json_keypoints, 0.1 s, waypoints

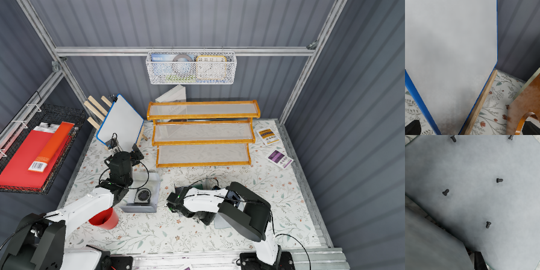R 193 -103 16, 21 -46 -86, -69 -69 20, 11. L 407 269 190, 92 29 -28, 35 -91 21, 92. Camera -79 -46 880, 63 -3 -77, -3 -100 1
{"right": {"points": [167.4, -47.3, 119.0, 203.3, -92.2, 12.5, 182.2, -113.4, 18.7]}, "left": {"points": [297.4, 234.5, 224.0, 427.0, 218.0, 202.2, 387.4, 320.6, 178.7]}}

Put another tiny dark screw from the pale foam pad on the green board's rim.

{"right": {"points": [169.8, -47.6, 113.2, 202.7, -95.2, 7.5, 187.4, -110.4, 11.9]}, "left": {"points": [297.4, 234.6, 224.2, 427.1, 218.1, 202.5, 387.4, 320.6, 179.0]}}
